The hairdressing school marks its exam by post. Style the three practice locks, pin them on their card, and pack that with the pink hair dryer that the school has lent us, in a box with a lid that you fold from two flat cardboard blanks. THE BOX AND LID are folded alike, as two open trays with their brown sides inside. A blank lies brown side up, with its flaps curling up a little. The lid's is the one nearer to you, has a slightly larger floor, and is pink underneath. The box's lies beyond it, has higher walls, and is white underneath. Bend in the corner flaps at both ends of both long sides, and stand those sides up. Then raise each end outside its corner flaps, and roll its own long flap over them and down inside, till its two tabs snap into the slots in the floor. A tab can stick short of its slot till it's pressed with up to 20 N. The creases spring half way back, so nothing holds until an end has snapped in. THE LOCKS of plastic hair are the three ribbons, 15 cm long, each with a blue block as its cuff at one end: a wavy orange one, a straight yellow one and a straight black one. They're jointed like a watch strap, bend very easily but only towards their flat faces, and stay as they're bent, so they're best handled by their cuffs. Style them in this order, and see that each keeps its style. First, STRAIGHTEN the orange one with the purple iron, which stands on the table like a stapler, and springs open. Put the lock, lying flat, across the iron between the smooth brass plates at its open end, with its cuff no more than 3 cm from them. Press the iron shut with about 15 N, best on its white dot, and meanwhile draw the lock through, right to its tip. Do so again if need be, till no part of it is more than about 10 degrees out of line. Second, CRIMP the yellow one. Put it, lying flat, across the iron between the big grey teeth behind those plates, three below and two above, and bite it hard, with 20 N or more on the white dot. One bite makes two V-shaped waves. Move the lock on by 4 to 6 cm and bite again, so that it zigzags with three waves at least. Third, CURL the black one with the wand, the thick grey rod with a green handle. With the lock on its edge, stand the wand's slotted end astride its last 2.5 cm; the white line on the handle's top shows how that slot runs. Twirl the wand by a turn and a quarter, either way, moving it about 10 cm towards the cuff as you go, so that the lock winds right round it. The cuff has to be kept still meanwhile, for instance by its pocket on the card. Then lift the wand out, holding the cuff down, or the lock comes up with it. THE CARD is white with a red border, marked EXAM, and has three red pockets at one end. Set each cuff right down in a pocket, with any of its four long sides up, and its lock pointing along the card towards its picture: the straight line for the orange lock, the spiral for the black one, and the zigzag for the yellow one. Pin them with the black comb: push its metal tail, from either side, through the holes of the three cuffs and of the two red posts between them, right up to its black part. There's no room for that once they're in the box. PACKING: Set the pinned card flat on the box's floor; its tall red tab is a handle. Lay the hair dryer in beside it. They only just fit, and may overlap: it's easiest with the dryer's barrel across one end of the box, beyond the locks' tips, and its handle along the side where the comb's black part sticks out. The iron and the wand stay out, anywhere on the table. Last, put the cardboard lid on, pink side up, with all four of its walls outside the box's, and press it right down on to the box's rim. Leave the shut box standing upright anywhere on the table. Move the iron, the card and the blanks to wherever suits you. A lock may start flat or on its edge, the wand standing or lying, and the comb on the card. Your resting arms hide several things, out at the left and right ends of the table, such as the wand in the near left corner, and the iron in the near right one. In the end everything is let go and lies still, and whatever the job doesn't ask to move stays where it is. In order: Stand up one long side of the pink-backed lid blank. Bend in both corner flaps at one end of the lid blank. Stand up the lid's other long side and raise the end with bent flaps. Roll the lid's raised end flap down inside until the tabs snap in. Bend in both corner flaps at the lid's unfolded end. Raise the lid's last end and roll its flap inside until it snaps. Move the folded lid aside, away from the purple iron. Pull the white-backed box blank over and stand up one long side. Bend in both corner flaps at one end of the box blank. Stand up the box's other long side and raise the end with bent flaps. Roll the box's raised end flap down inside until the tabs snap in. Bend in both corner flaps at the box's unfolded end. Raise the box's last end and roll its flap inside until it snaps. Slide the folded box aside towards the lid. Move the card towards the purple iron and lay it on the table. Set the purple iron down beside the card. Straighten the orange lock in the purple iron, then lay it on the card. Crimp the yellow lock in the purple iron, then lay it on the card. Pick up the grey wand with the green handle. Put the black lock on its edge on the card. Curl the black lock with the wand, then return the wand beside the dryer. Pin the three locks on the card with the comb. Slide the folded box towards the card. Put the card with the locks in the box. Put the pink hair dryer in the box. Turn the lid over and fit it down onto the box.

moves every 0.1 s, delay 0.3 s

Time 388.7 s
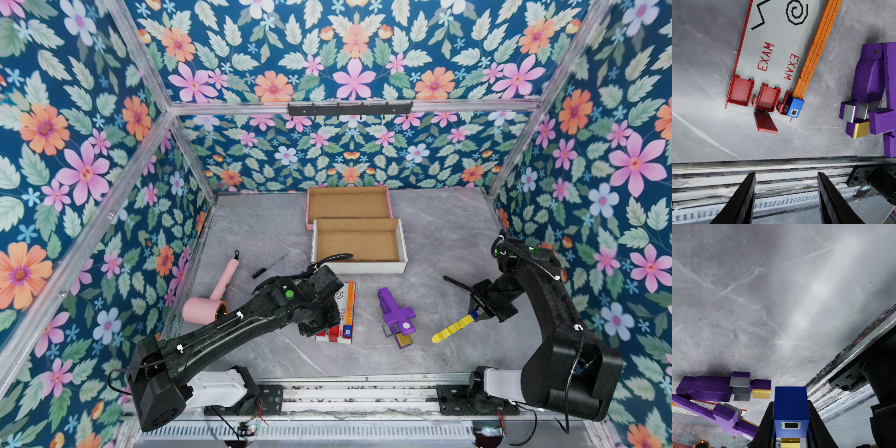C552 R587697322478597485549498413021 L487692317529595513591469526044

R486498498500484500490 L457507494494504505500
R491499498500488500490 L467505493495504504500
R491499498500488500490 L469505493495506504500
R490500498500487500490 L468506495494507504500
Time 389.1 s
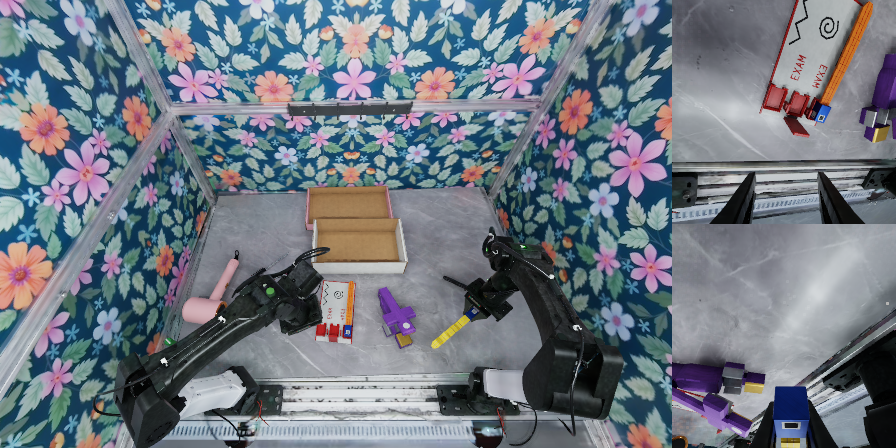C552 R584696322480597484559498420021 L476692318526596512592472527044

R486500498500483500490 L460506499494505505500
R490500499500488500490 L471505497494505503500
R491500499500488500490 L473504497495507503500
R490499499500487500490 L471503500495507502500
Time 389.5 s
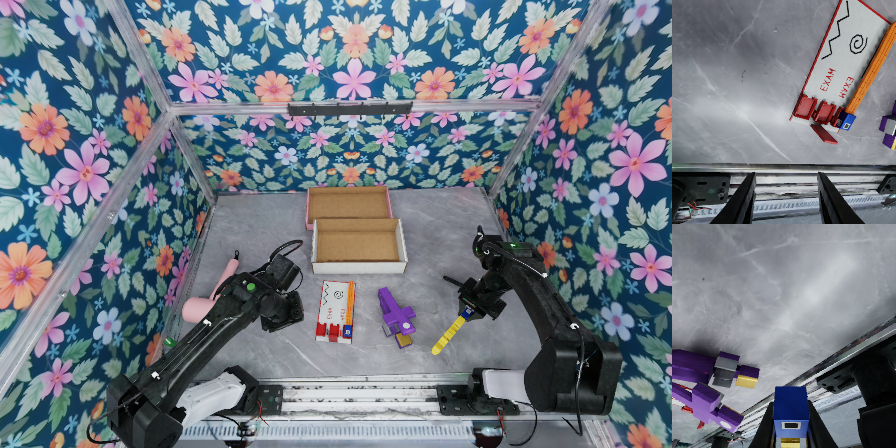C552 R581696322483597481570499429021 L464692320521597511593476528044

R487499498499484500490 L464503505495506502500
R490500498499488500490 L475502503495506501500
R491500498499488500490 L476501503496508501500
R490500498500486500490 L474498505497508501500
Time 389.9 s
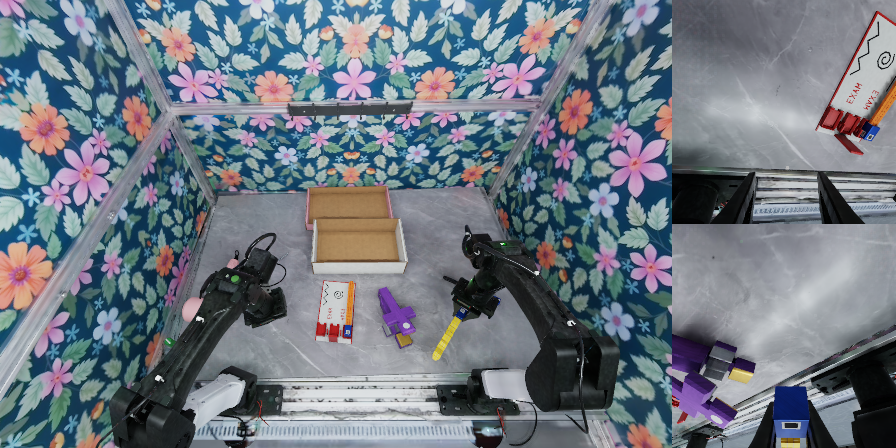C552 R577696322486597479579499439021 L453693322517598510594481528044

R487499499500483500490 L465497507497506501500
R486499499500482500490 L462498504497506501500
R487500499500482500490 L461499499497507502500
R487500498499483500490 L461499495497508502500
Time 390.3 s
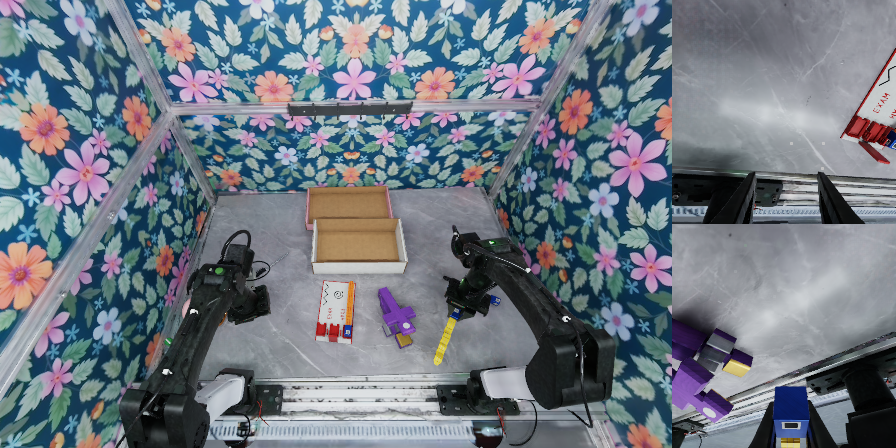C552 R573696322489597477588499453021 L440693325514599507595485527044

R487500498499483500490 L462498492497508502500
R487500498499483500490 L461499490497508501500
R487500498500482500490 L461499488497508501500
R492500498500487500490 L474499492497507500500
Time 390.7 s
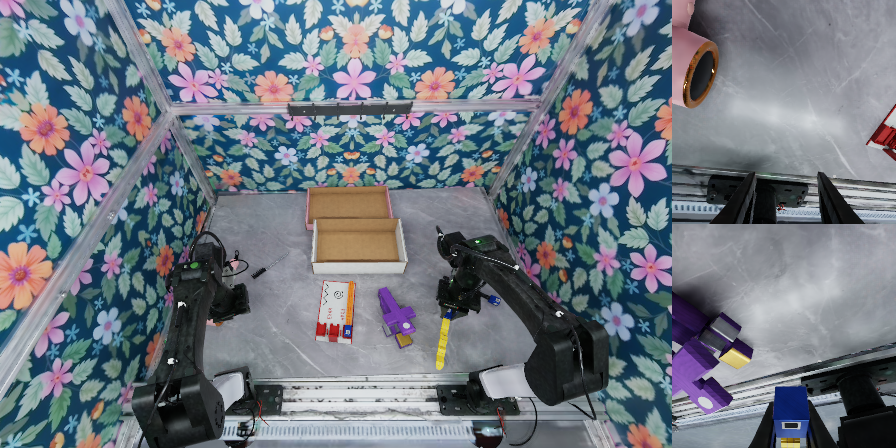C552 R568696322494597475595499470021 L426693323511599506596488527044

R491500499500487500490 L474499492497508501500
R490500499499486499490 L471499491497507501500
R487500499499483499490 L462499488497505501500
R487500498499483500490 L459499487497505501500
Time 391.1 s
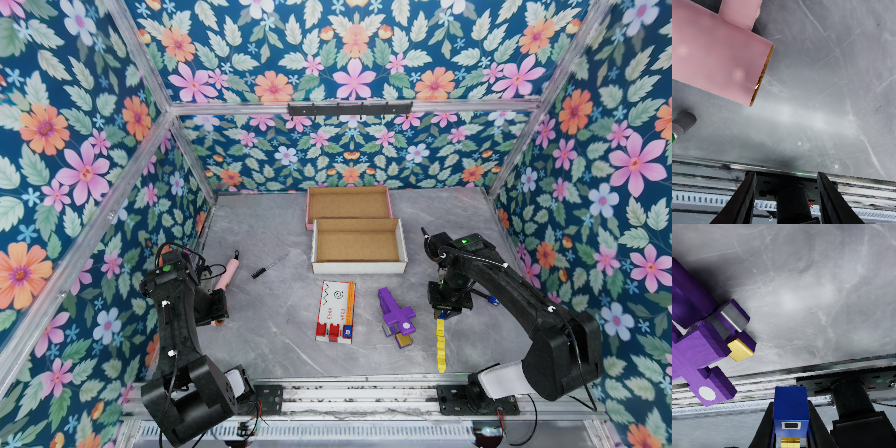C552 R566696322497597475598499483021 L416693321508600505597491524044

R488500498499483500490 L460499487497506502500
R488499498500483500490 L460499488498507502500
R491499498500487500490 L471499493499506501500
R492500498499487500490 L469499493499506502500
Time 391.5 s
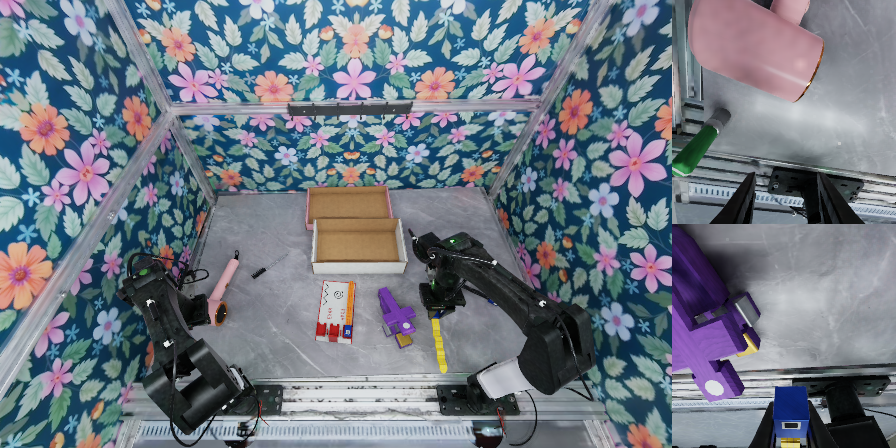C552 R561696322502597475600498502021 L401693315504600502597495525044

R491500498499486499490 L466499493499506502500
R488500499499483499490 L459499490499504503500
R491500498499487499490 L468500494500504502500
R489500498499485500490 L482501499500504501500
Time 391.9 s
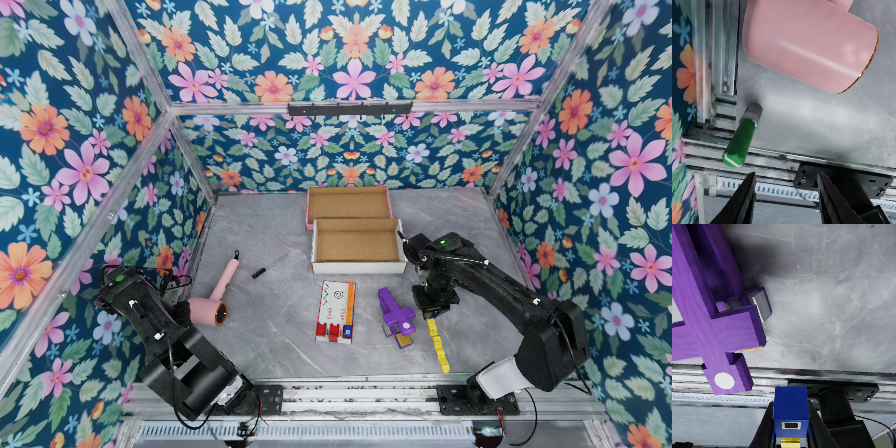C552 R558696322505597476599498514021 L393693311502600501598498522044

R487500498499481499490 L494501504501504499500
R482500498499476500490 L497501505501502498500
R480500498499474500490 L498501506
R481500499499473499490 L498501506
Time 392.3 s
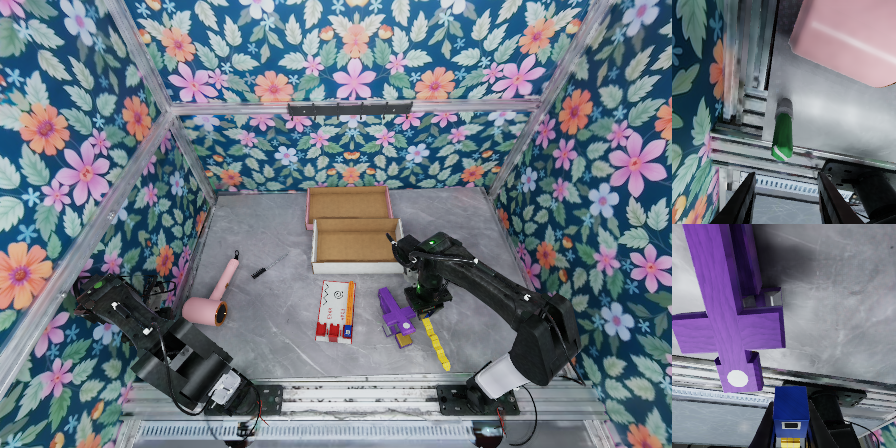C552 R554696322509597477595498530021 L385693308499600499598502520044

R481500499499473499490 L498500506
R482501499499473499490 L498500506
R483501498499473499490 L498501506
R482500498499472499490 L498501505
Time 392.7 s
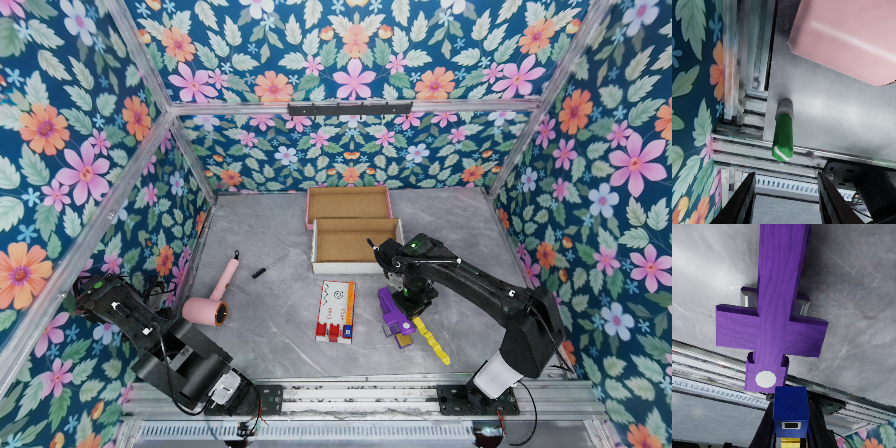C552 R546696322515597481584498555021 L385693308499600499598502520044

R481500499499472499490 L499501505
R481500499499472499490 L499501505
R482501499499472498490 L499501505
R483500499499472498490 L499501505
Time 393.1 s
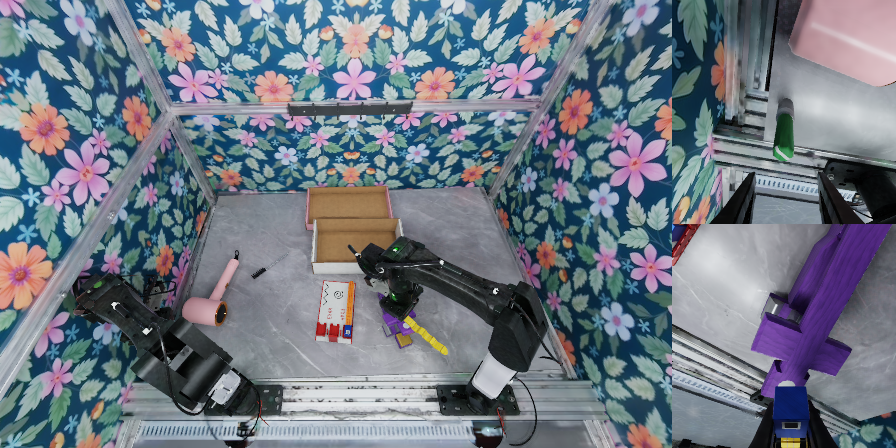C552 R539696323519597486565498576021 L385693308498600499598502519044

R482500499499472498490 L499501505
R482500499499472498490 L499501505
R482501499499472498490 L501501504
R482502499499472498490 L502500503
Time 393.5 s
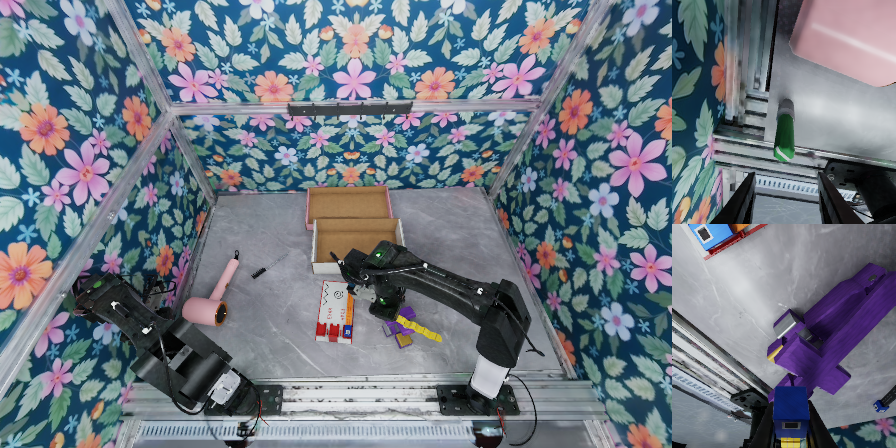C552 R532696323523597492542497591021 L385693309499600499598501519044

R482502499499472498490 L502500503
R482502500499472498490 L502500502
R481502500499472498490 L502500502
R481503500499471497490 L502500502
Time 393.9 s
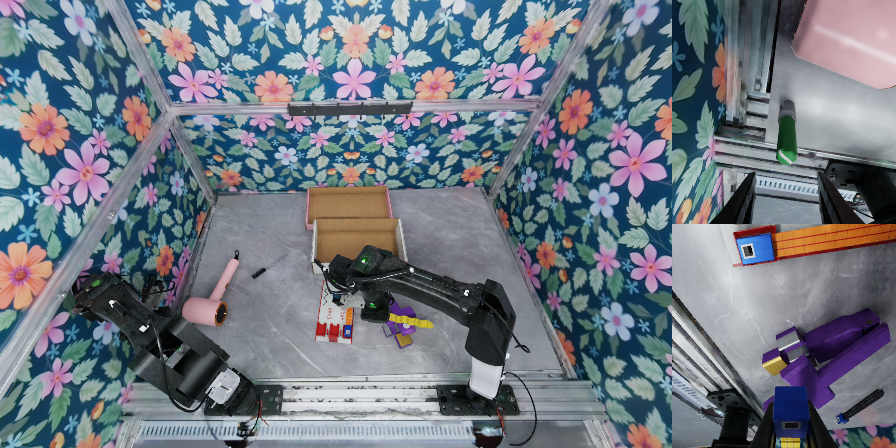C552 R524696323524597500512497599021 L384693309499600499598501519044

R480503499499471497490 L502500503
R480504499499471497490 L502500503
R480504500499471498490 L502500502
R480504500499471498490 L502500502
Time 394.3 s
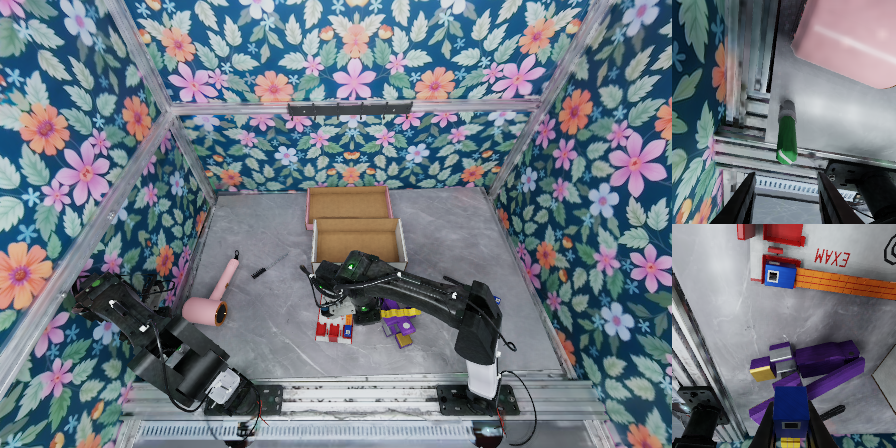C552 R518696324524597506487497599021 L384693309499600499598501519044

R479505501499471499490 L502500502
R478506501500473499490 L502500502
R480507501500476499490
R482506501500479499490
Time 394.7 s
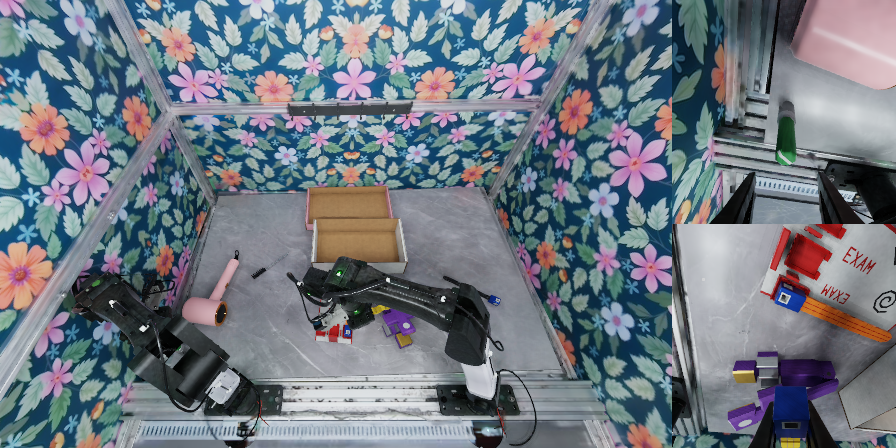C552 R511697324522597513457498590021 L384693309499600499598501519044

R485506501500483500490
R487506501500485500490
R488506500500486500490
R487506500500487500490
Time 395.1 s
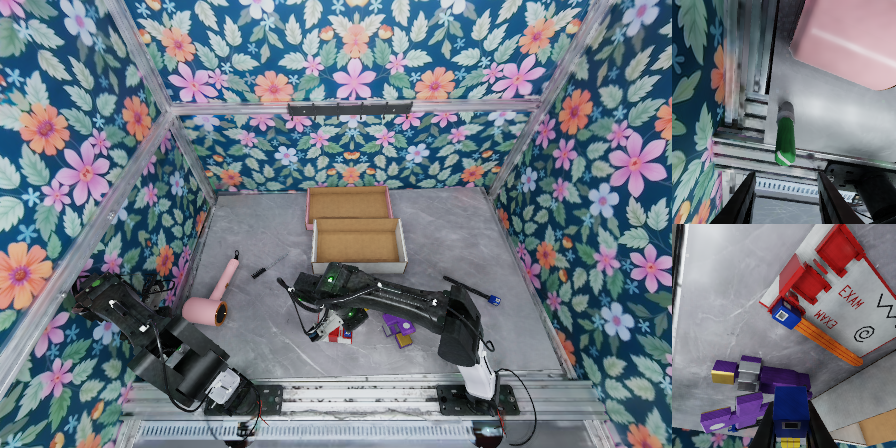C552 R507698324520596517440498580021 L385693310500600500598500519044

R486507500499487500490
R489506500499491500490
R493505499500494500490
R495504499500497500490
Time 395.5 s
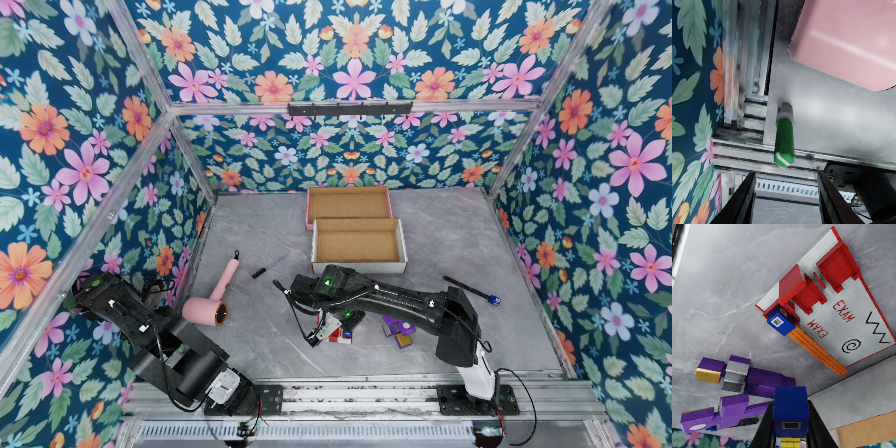C552 R504698324518596519432498573021 L385693310500600500598500519044

R496504498
R497504498
R497504498
R497504498
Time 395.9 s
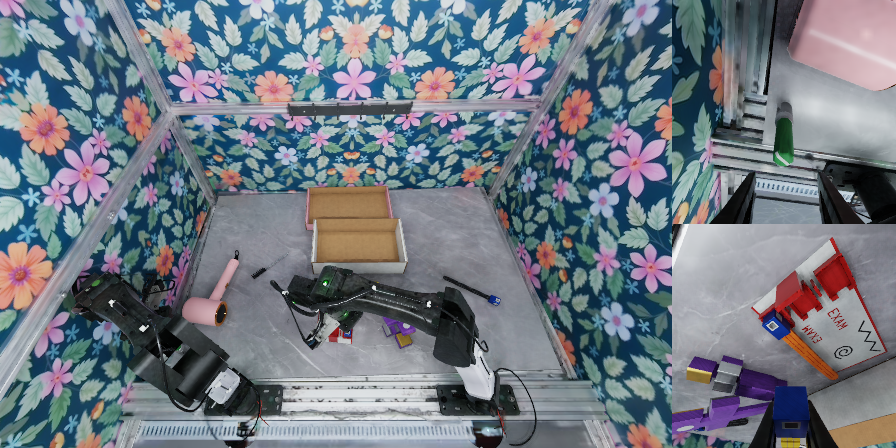C552 R503699325517596520429498571021 L385693310500600500598500519044

R497504498
R497504498
R498504498
R499503499
R500503499
R500503499
R500503499
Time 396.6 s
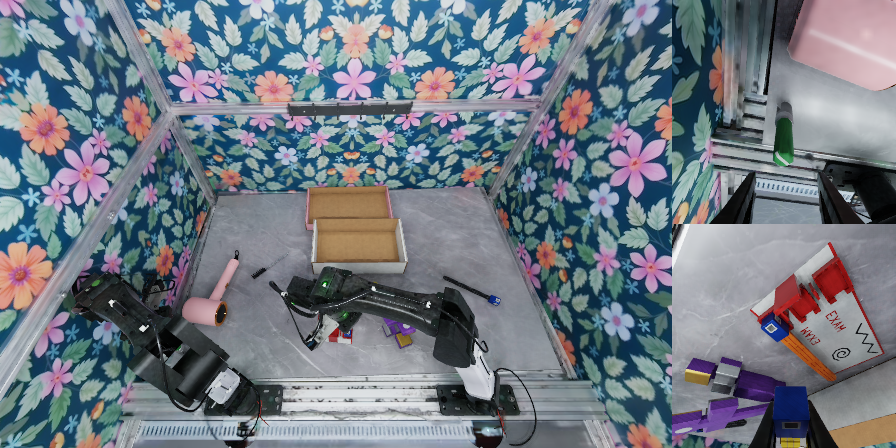C552 R502699324517596520429497570021 L385693310500600500598500520044

R500503500
R500503500
R500503499
R500503499
R500503499
R500503499
R496504499499496500490
R493506500499491499490
R489507500499488499490
R487507500500486500490
R482507501500482501490
R478507501501477501490
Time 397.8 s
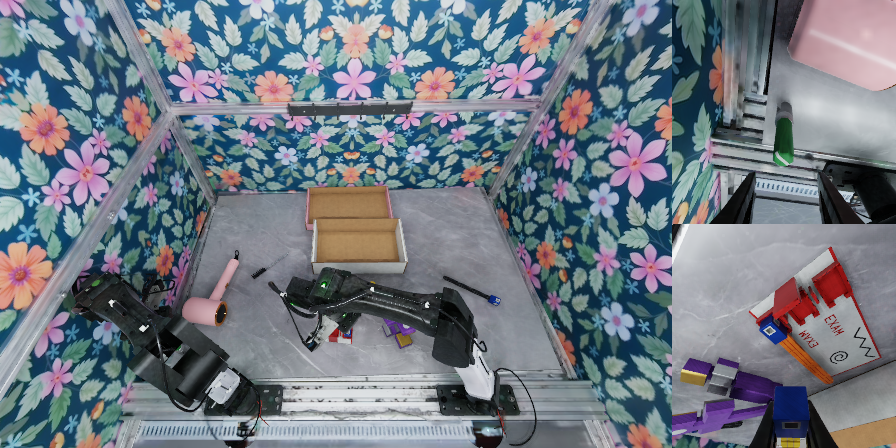C552 R501701324516596521425499566021 L385693310500600500598500520044

R476510502501474500490
R474512502501472500490
R473512503501472501490
R473510504501472502490
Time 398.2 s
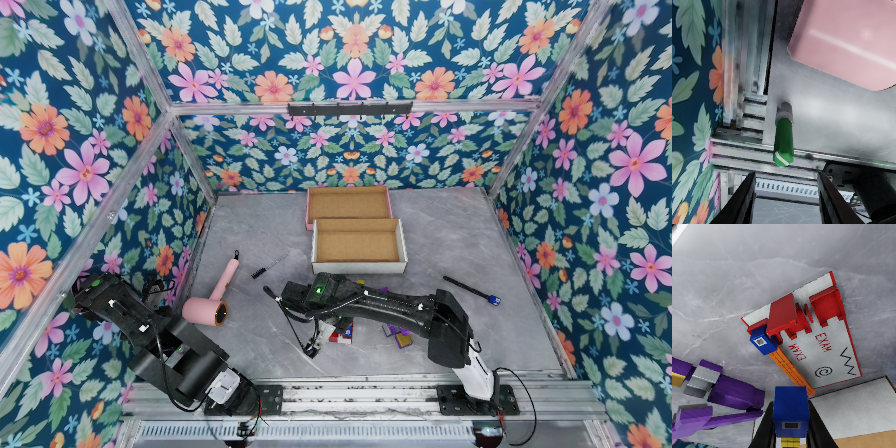C552 R495704324512596523412500547021 L385693310500600500598500520044

R476515503501475502490
R480519503501480501490
R484523502500484500490
R492525500500490499490
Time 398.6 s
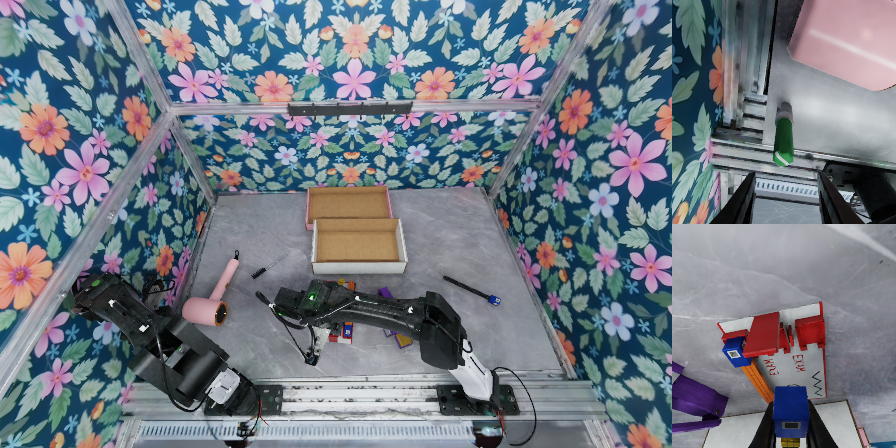C552 R488708325504596526403498523021 L385693310500600500598500520044

R497523500500494499490
R499518499500497500490
R498515500
R499514500
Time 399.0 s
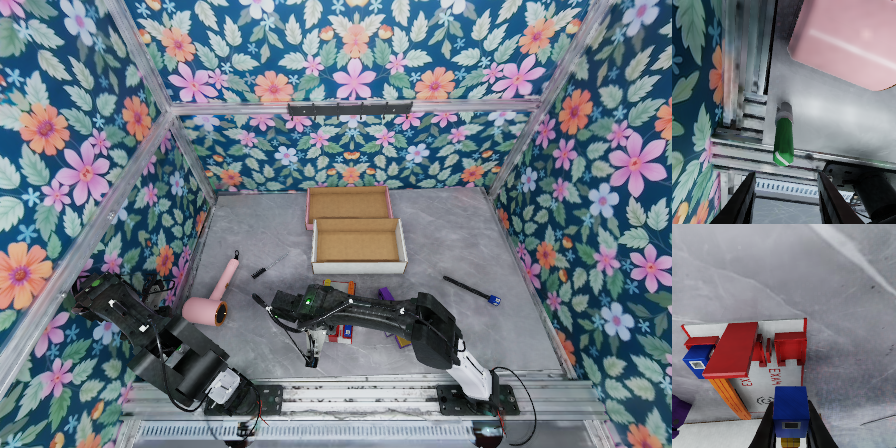C552 R486714325502596526401499513021 L385693310500600500598500520044

R500514499
R501515499
R502514499
R502511499
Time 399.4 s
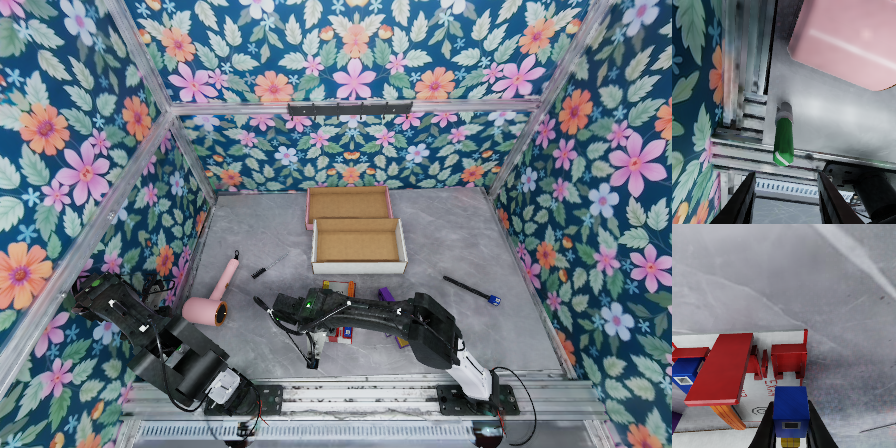C552 R485717325501596527401497512021 L385693310500600500598500520044

R503508499
R502506499
R503506499
R503506498
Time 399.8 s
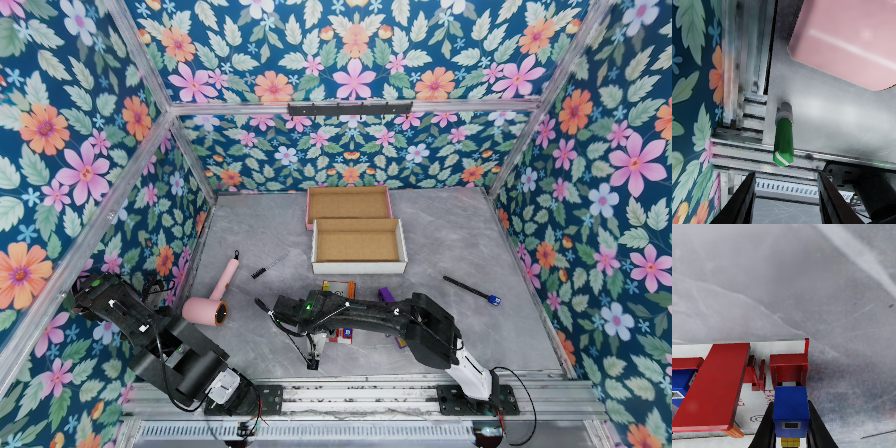C552 R484719325500596527401497512021 L385693310500600500598500520044

R504505498
R504506498
R504506498
R504506498
R504505498
R504505498
R503504499
R502503499
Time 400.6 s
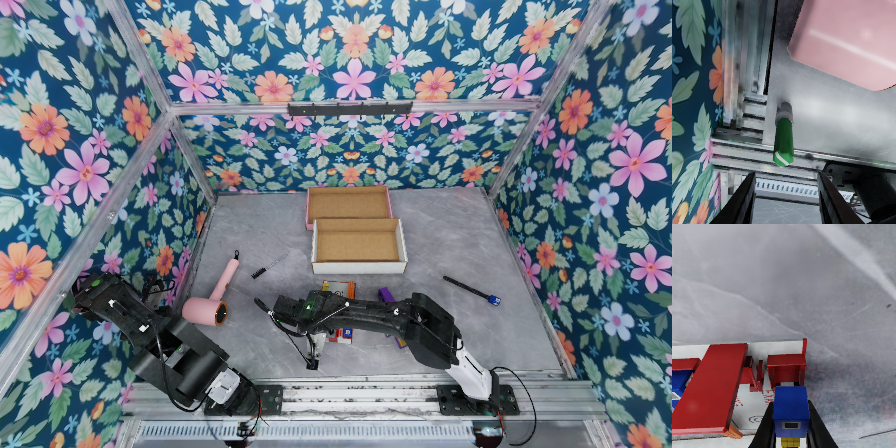C552 R485719325500596527401497512021 L385693310500600500598500520044

R502503499
R502503499
R502503499
R502503499
R502503499
R501502499
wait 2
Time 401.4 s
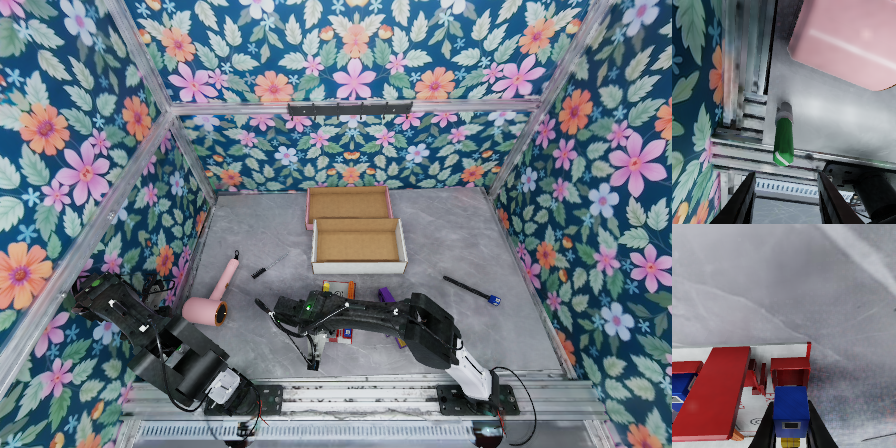C552 R485720325501596527401498512021 L385693310500600500598500520044

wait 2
R499500500
R498501500500498500490
R497501501
R496501501501497500490
R496501501
R496500501
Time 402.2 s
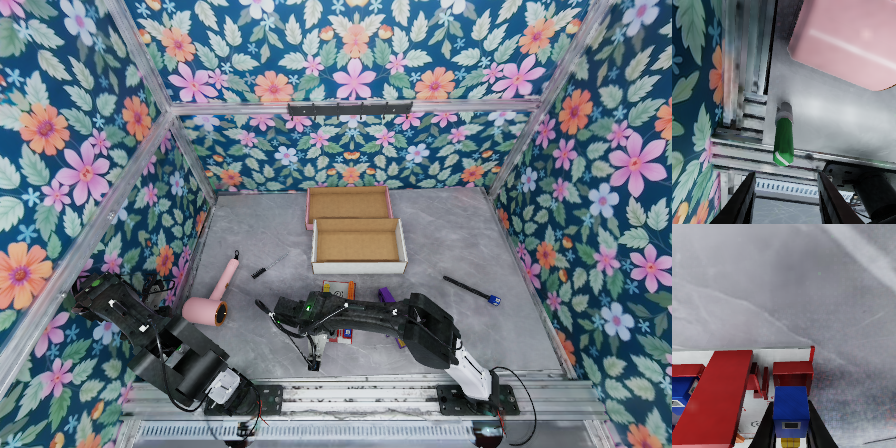C552 R485721325502596526401499511021 L385693310500600500598500520044

R497500502
R498500502
R499501502
R499502502
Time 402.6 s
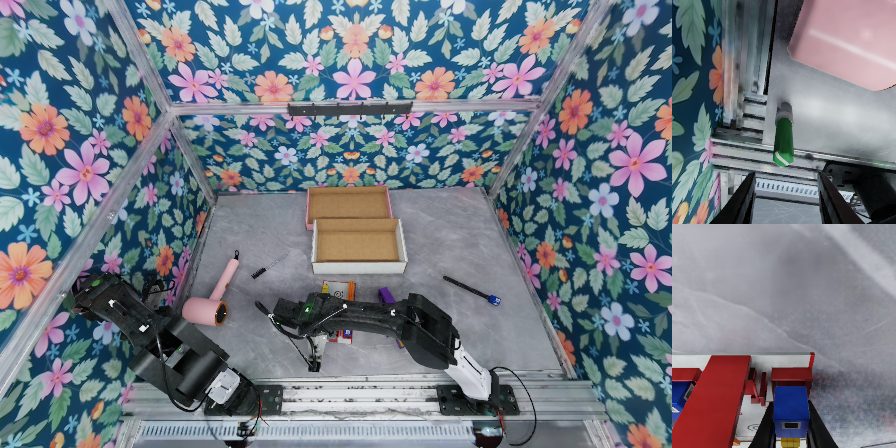C552 R484721325501596527400499509021 L385693310500600500598500520044

R500504502
R500505502
R500506502
R500506502
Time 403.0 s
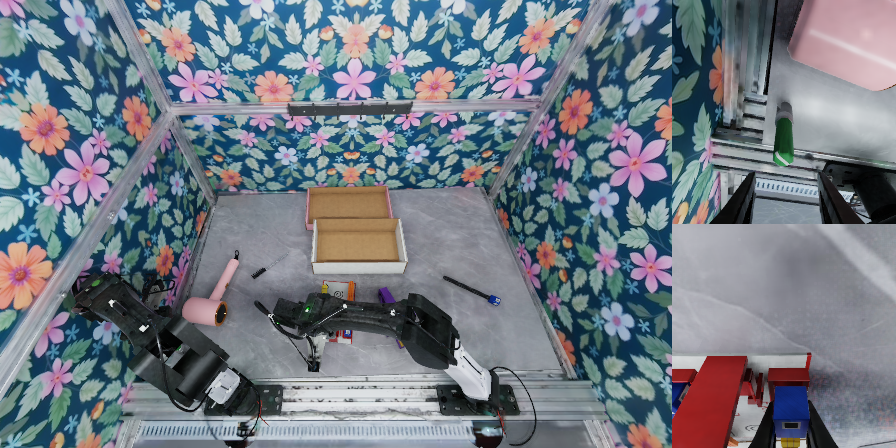C552 R484722325501596527400498509021 L385693310500600500598500520044

R500507501
R500508501
R500507500
R500506500
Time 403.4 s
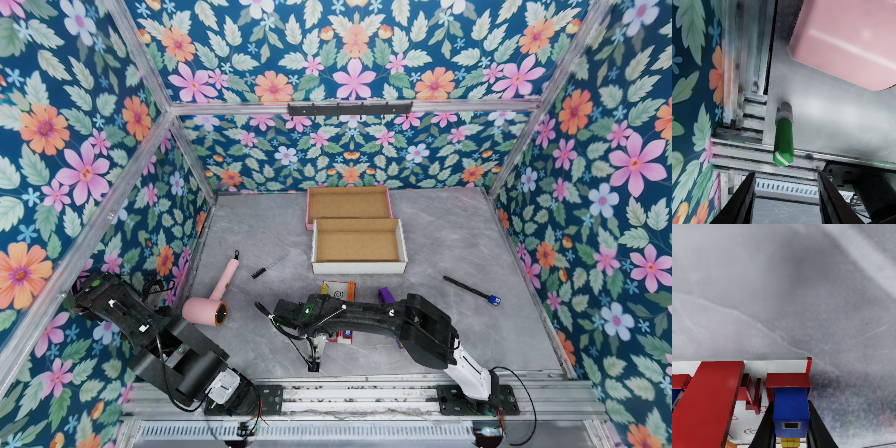C552 R484723325501596528400498509021 L385693310500600500598500520044

R500506500
R500506500
R500506500
R500506500
R501506500
R501505500
R502505500
R501505500
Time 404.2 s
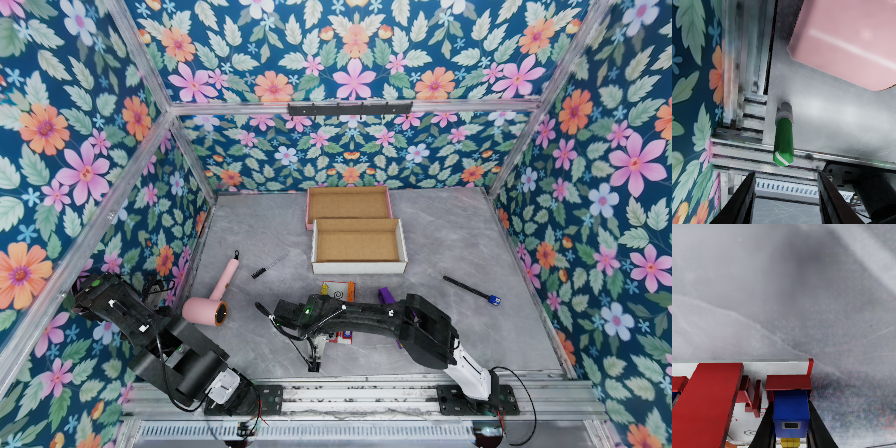C552 R484723325501596528400498509021 L385693310500600500598500520044

R502505500
R501505500
R501505500
R502505500 L499511498500502500500
R502505500 L498523496500504500500
R502505500499501500514 L499529497500504500500
R502505500499501500507 L499529497500504500500
R501494497499501500505 L496525500501503502500
R504482493 L495524501501502502500
R503468493 L497518500
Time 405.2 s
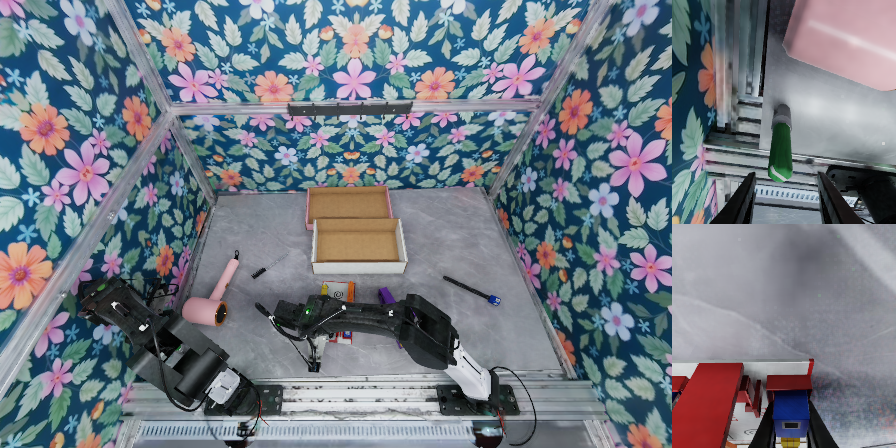C552 R483723325499596529400497509029 L386700309502600499599499517044

R502453492 L497512500
R500454494 L498506500
R501449496 L499505499
R505445496 L501505498
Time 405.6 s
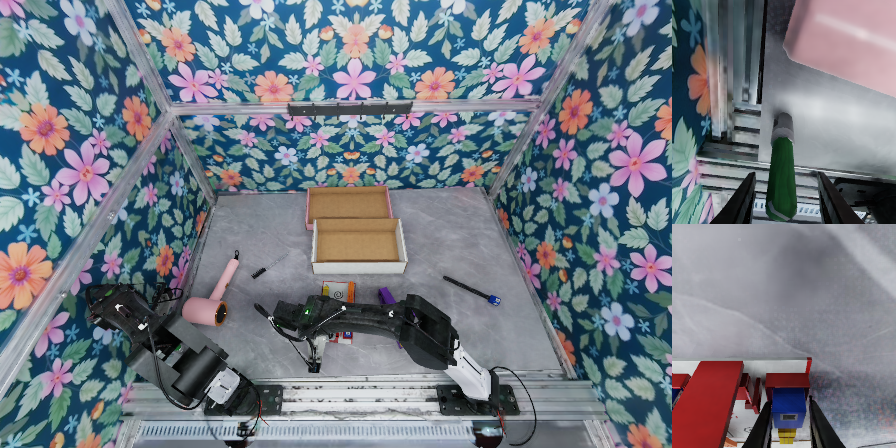C552 R484720324502596528400499508027 L385704309501600500599499517044

R504446497 L501505498
R510445498499504502500 L502505498
R518447498498506502500 L502505497
R532454500497512503504 L502505497
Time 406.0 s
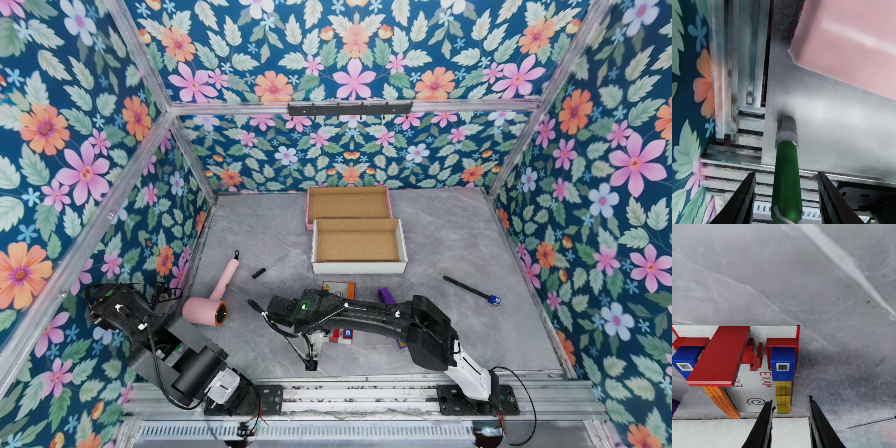C552 R482710324501596529400499508027 L384704310500600501599500517044

R542457504497517507500 L502505497
R538462504498516508500 L502505497
R539468507499518509500 L502505497
R536476507499520510500 L502504498
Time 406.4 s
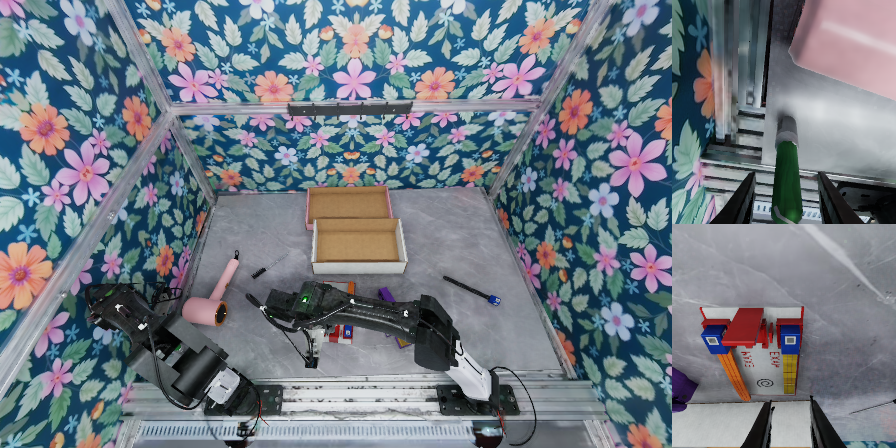C552 R488703324504596526401501513030 L384704310500600501599500517044

R536482505498519509500 L501503499
R536481506498520511507
R536479508499522512507
R532479506500520512500
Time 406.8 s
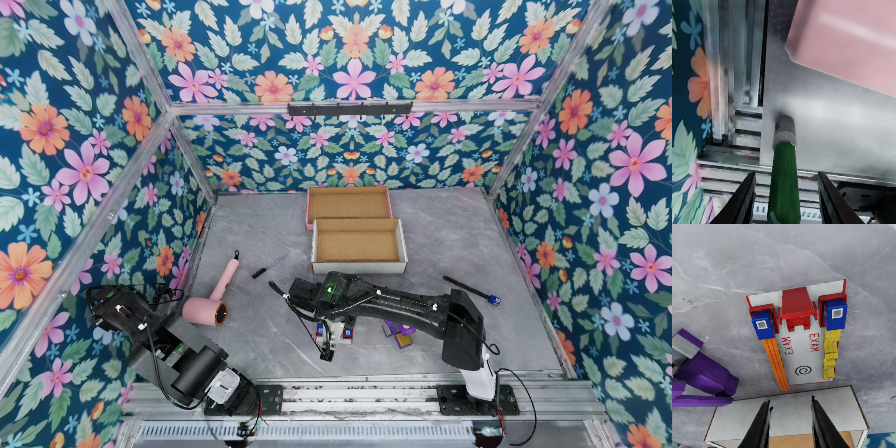C552 R502700325507597524404500529030 L385705309500600500599500516044

R533479507500520511500
R534481507500521511500
R532483506499519510500
R535483507499520510500
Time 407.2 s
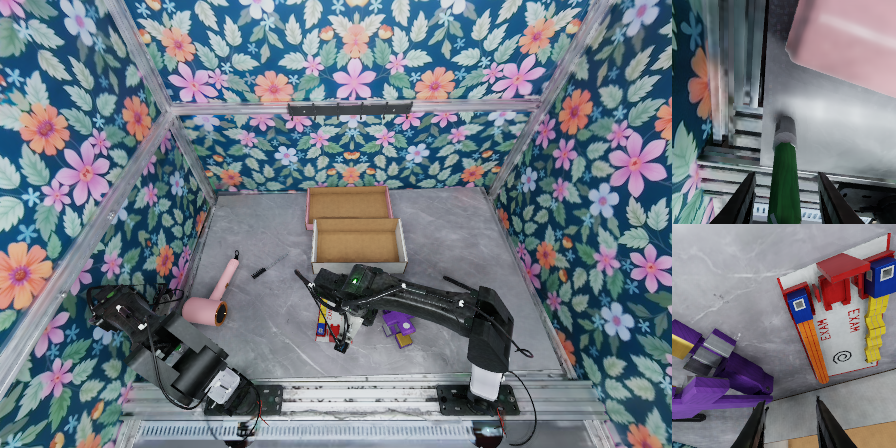C552 R514699328506597522411495546037 L385705309500600500599500516044

R536483506499521511500
R533484504499519510500
R535484505500520510500
R535484505500520510500
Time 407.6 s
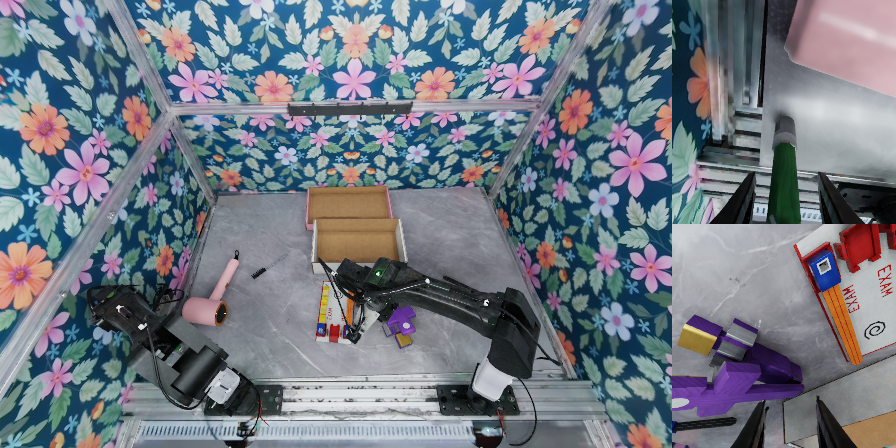C552 R528699331506598518423493564037 L385705309500600500599500516044

R533486504500518509500
R535485505500519508500
R535486504500520508500
R533487503499518508500
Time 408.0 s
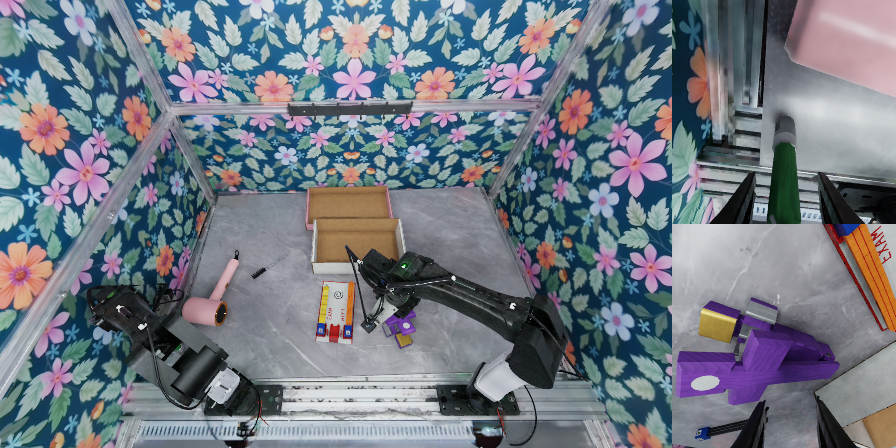C552 R541698333506599516437491577037 L385705309500600500599500516044

R535487503500519508500
R537487503499519508500
R534488502499518507500
R535488502499518506500
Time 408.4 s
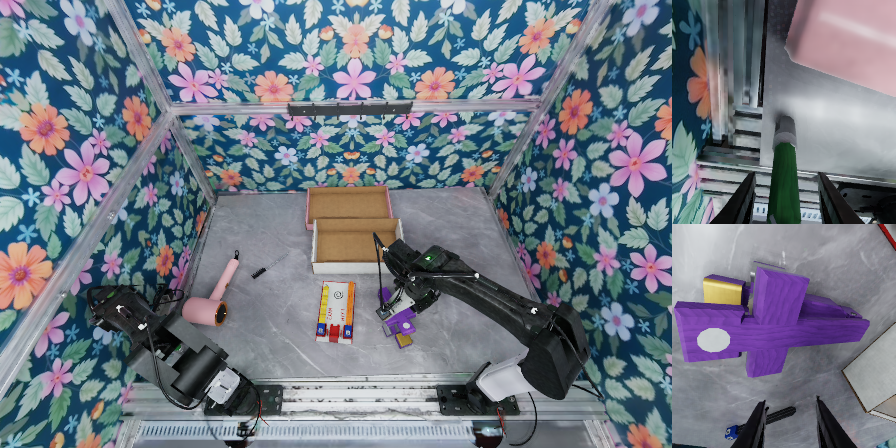C552 R551698335505599514451490586037 L385705309500600500599500516044

R536489500499517506500
R533489498499516506500
R536489499500517505500
R536489500500516505500
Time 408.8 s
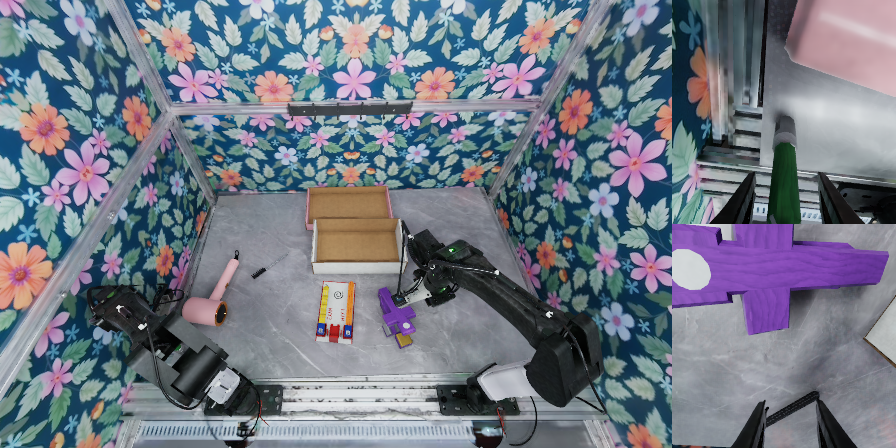C552 R563698338505599511470491595037 L385705309500600500599500516044

R533489499500514505500
R535489500500515505500
R535489500500515505500
R531489500500514505500
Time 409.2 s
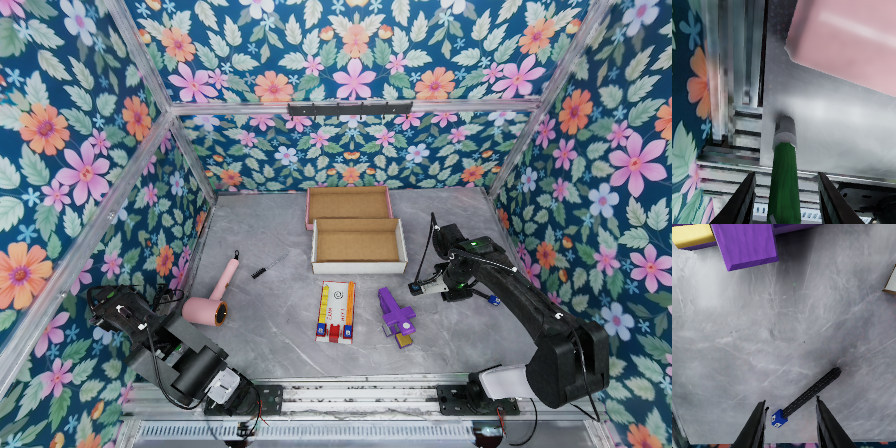C552 R578698340505600508492492599037 L385705309500600500599500516044

R533489502500515504500
R533488504499516504500
R530487506500515504500
R533486507501516504500
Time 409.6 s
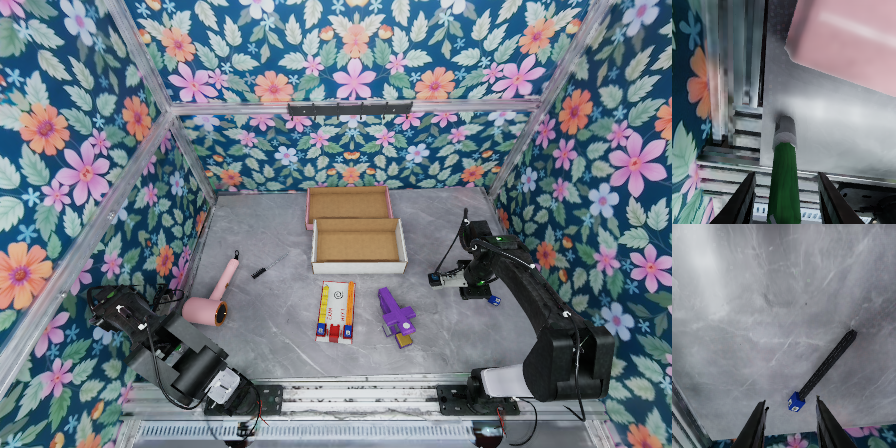C552 R589698340504600506507494600037 L385705309500600500599500516044

R534486507501516504500
R531487506501515503500
R533487507501515502500
R534488506501516502500
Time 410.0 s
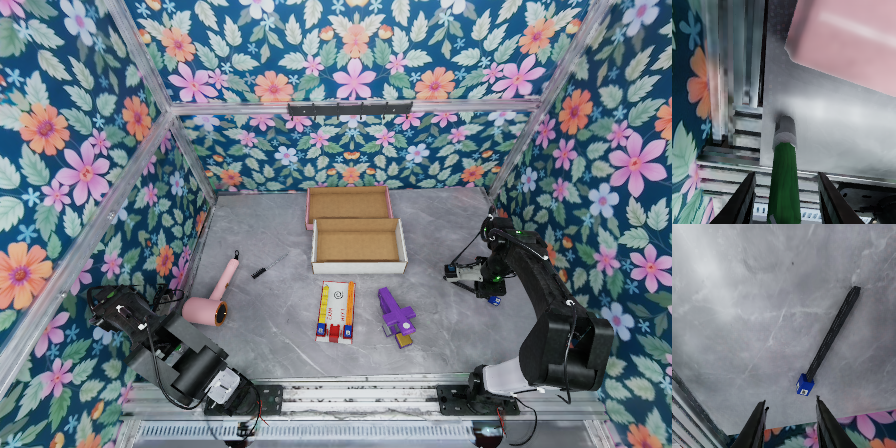C552 R602698342503600502526497597037 L385705309500600500599500516044

R531487506502515502500
R528494505502515502500
R523501505501513502500
R515509506502510502500
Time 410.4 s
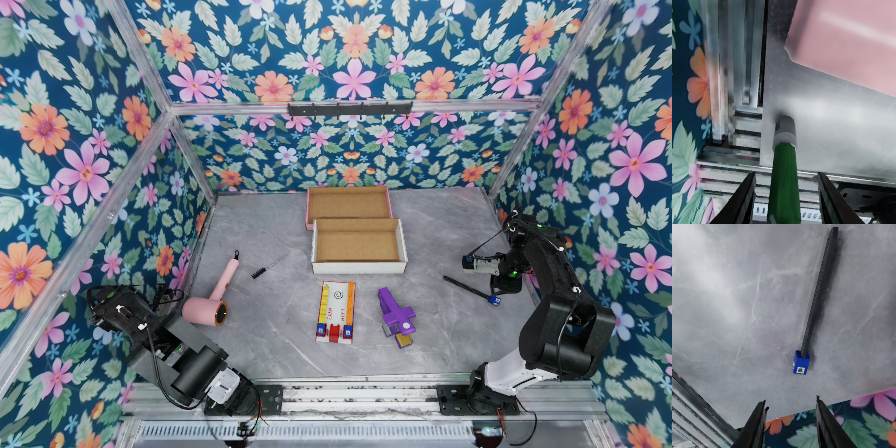C552 R614699344503600500541499591037 L385705309500600500599500516044

R510512507504508501500
R504511506505505500500
R501510504504504501500
R501508504504504501500
